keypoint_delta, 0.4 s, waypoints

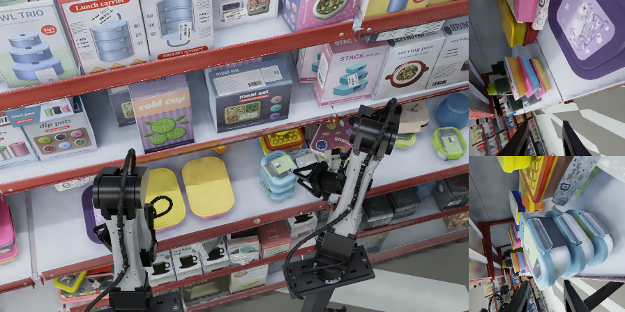R 183 1431 807, -77 46 44, 38 89 -26, 36. L -344 1394 615, -74 54 41, 46 84 -28, 35. Camera 1562, 0 85 52, 100 0 0

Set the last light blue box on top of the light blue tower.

R544467476503508501502499504 L500500500502504498498497501
